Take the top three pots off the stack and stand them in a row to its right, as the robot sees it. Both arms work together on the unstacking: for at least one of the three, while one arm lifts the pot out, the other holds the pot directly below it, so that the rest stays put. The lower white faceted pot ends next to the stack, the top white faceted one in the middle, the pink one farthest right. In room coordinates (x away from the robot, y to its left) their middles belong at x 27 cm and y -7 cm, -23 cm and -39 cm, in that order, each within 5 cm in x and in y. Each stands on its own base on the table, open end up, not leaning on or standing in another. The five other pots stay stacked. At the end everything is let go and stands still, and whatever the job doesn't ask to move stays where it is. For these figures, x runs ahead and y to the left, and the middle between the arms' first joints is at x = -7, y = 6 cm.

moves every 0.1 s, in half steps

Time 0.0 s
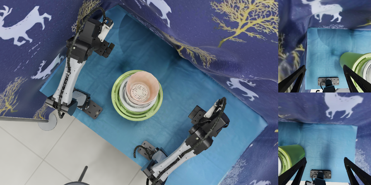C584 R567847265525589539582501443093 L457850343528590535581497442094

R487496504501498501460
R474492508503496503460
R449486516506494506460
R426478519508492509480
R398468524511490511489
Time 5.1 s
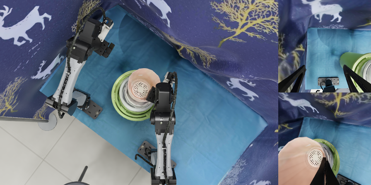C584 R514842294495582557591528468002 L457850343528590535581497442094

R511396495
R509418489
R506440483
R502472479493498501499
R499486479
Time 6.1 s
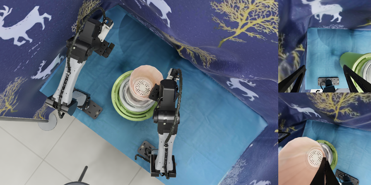C584 R516829294494582556591528469002 L457850343528590535581497442094

R500488497
R500492497
hold
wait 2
R517498489501508499499
R533498479501512499499
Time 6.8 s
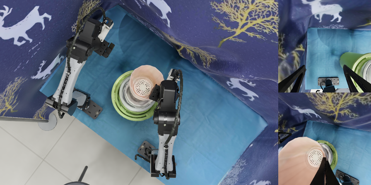C584 R517828294495582557590528468002 L457850343528590535581497442094

R556500463501520496499
R570502452500524494499
R570504452499524493499
R571508453499524493499
R573514454497524491499
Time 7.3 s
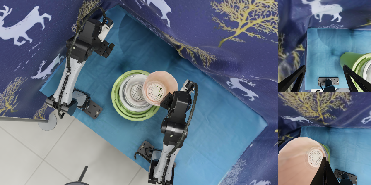C584 R531827285507581559584528453002 L457850343528590535581497442094

R577518453497524491499
R553512468499516493499
R553512471500514492499
R558514471500514492499
R574520464500520492499
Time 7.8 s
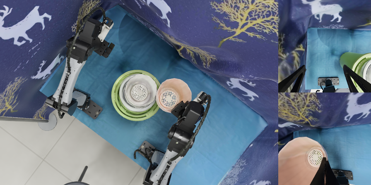C584 R543830277517581556577525441002 L457850343528590535581497442094

R556512477502512493499
R550514480503510494499
R555518480504510493499
R570526469503516494499
R553518480502510493499
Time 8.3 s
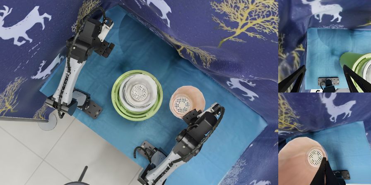C584 R558834267528581551566522428002 L457850343528590535581497442094

R551516484503508492499
R555522482503508492499
R570532471504512493499
R554524481503508492499
R553524488504506490499
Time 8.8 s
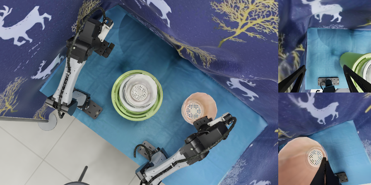C584 R569840261535581547558521421002 L457850343528590535581497442094

R557528487504506490499
R568536476504510490499
R555526482503508492499
R553528488504506490499
R557532487504506490499
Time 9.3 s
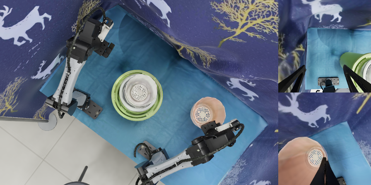C584 R580846255541580544551520417002 L457850343528590535581497442094

R567546477504510493499
R554534484503506492499
R554534490503504492499
R560540490503506492499
R571554479503510494499
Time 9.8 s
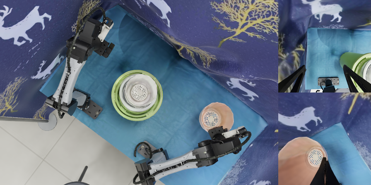C584 R590854249547578541544520412002 L457850343528590535581497442094

R558546485501506496499
R560544487502506493499
R562544487503506492499
R571554479503510492499
R557546484503508494499
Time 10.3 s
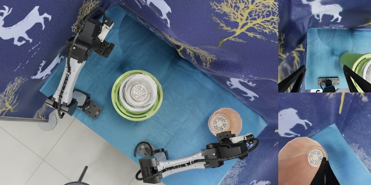C584 R600864243551578537537519409002 L457850343528590535581497442094

R558544485502506493499
R561544483503508492499
R571554476502510493499
R555548482501508496499
R554550484500508494499
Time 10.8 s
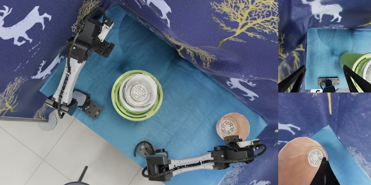C584 R610873239554577533531519407002 L457850343528590535581497442094

R555552482500508492499
R561562477502512493499
R554580478500510494499
R543586484500508494499
R531568489502506493499
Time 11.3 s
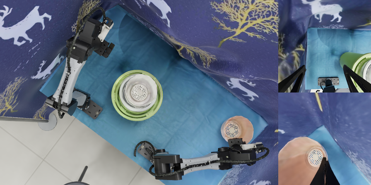C584 R618886235556577531526519405002 L457850343528590535581497442094

R526556495502504493499
R521544496500504492499
R516540499502504493499
R510542499
R508534500
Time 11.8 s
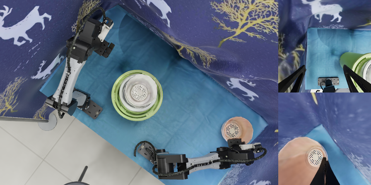C584 R620893235558575531526519405002 L457850343528590535581497442094

R507526499
R506516500499502499527
R504514499500502500527
R501516499499502501519
R499516499
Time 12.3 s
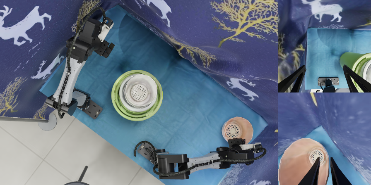C584 R621893235560574531526518405028 L457850343528590535581497442094

R494502497
R489486494
R480454491
R473424490
R476406490
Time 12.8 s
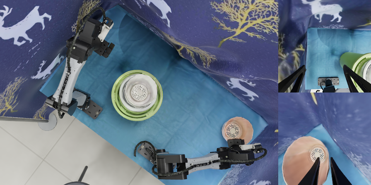C584 R619890234558575530525519405028 L457850343528590535581497442094

R478406491
R479444493
R480476494
R483492494
R489488494
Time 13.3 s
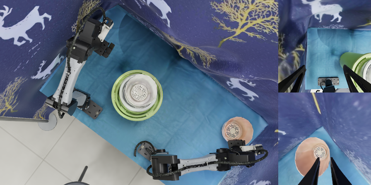C584 R617882233558576530525519405028 L457850343528590535581497442094

R496484496
R500480497
R503486500
R503494500
hold
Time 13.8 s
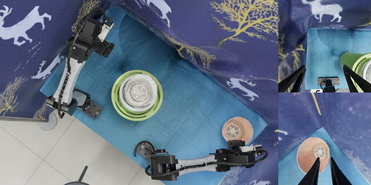C584 R616880233559575530525519405028 L457850343528590535581497442094

hold
hold
R494496503 L500500497501504501460
R487492507500496500500 L502500493501510501460
R474484514500494503500 L503502489504520504460
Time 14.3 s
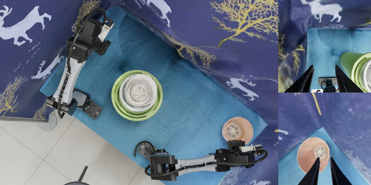C584 R616879233559575530525518405028 L457850343528590534580498440050

R463478519499490504500 L505502482504528507460
R449470527498486507500 L507502473507538507463
R437466536497482508500 L508500468508546509483
R423462544497478511500 L512500461508552509500
R412460547497476514500 L515500458507556510500
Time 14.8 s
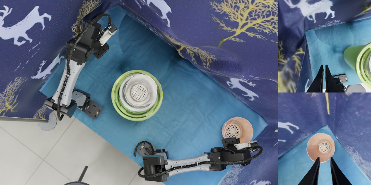C584 R607871237556576533533516407028 L458851340530590533565506424008

R403462547497474517500 L515502455507558510500
R400464546497474520500 L513506456505560511500
R396470548495472521500 L513506454505560511500
R395474546494472523500 L513504454507560510500
R390478545494472523500 L514506448507560510500
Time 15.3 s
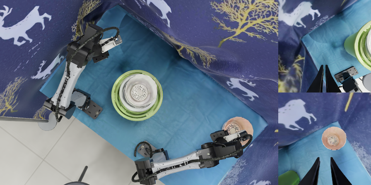C584 R590860246546580540547516413028 L459851334532591527535515408008

R390478542494474523500 L512506446507560510500
R392480541494474523500 L514506442505560511500
R393480539493476521500 L515506441505558511500
R393484536491478522500 L515508435505558511500
R393488534491480522500 L512510432505556511500
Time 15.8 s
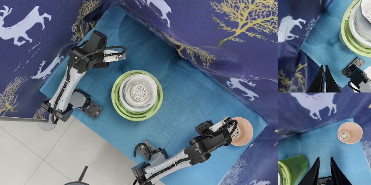C584 R571852257531583546563518424028 L463852325534592520499522402008

R395490532490482524500 L510512432505556511500
R396492531488484522500 L508512431505554514500
R398492529488484522500 L507516429505554514500
R401496530487484521500 L507516427507552516500
R403502530487486521500 L505518425507550516500
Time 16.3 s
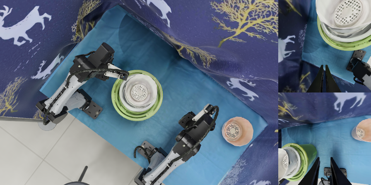C584 R550847266516586549575521438028 L467854312534593513463526411008

R406506532486486520500 L504516424508550517500
R409510532486486520500 L504518424508548517500
R412508535484486518500 L503518425508546517500
R412508535484488518500 L503518428508544517500
R413510537484488515500 L501518429510542516500
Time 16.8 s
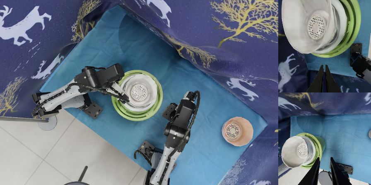C584 R530845274499589546583526451028 L471857295530595507430527433008

R420514533486490514500 L501518432510540516500
R427516529486490511500 L500518434510538516500
R442516526487494510500 L499516445508532514500
R450514523489494508500 L501518452507526516500
R462514518490496507500 L499516467505518514500
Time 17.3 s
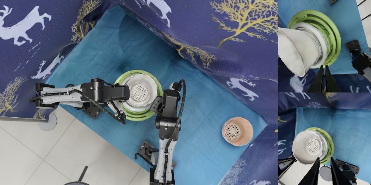C584 R516845280489590542587529459028 L474859282526597504413525458008

R466514514490496507500 L496514476505512511500
R476514510491500506500 L492508489504504510500
R484512507491500503500 L490506496504500507500
R493512504493502501500 L490506501501498507500
R494512503493502501500 L490504501500498506500
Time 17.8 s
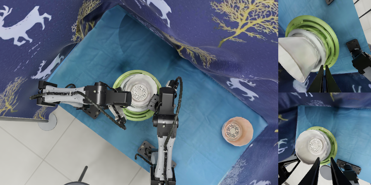C584 R513845281487590541587530461028 L474860280524597505410524463008

R493514501493502501500 L489504500500498506500
R493514501491502503500 L490504498500498506500
R496514501493502501500 L492504500500498506500
R499510501494502500500 L494504500
R499506499 L497502500
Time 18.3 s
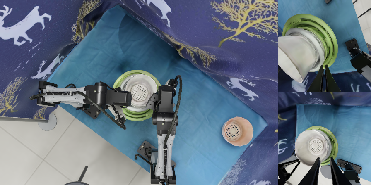C584 R512847282487591539586530459028 L473861280522597505410522462008

R500504497 L497502500
R503504497
R503504497
R501504499
hold
hold
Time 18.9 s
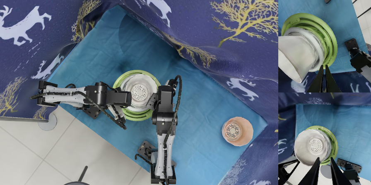C584 R512847282487592538586529459028 L473861280521598505410522462008

hold
hold
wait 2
R501508504
R501520510
R501536518
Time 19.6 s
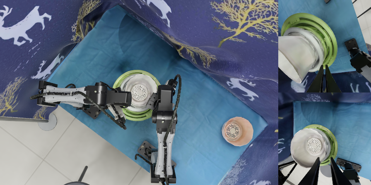C584 R512851282487593535586528458028 L473861280521598505410521462008

R500542528507500502500
R500536531510500502500
R497528534513500502500
R495518535514500500500
R494516531514500500500
